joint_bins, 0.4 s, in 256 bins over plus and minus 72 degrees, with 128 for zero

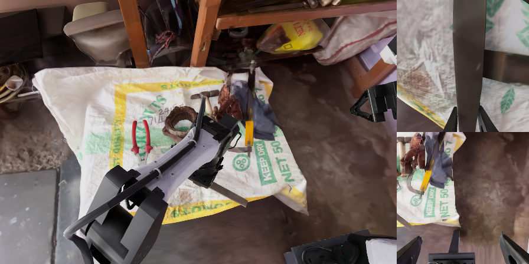R joints -13 77 99 -86 -5 -11, 270 -357 306, 45 -1 -89, -2 -100 0, 92. L joints -48 132 105 -69 1 -99, 279 0 21, -7 7 -100, 77 -63 -10, 24. Camera 73 58 679, 49 -10 -87, -20 -98 0

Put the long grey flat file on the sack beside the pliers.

128 128 128 128 128 128 255 128 127 132 124 128 128 0
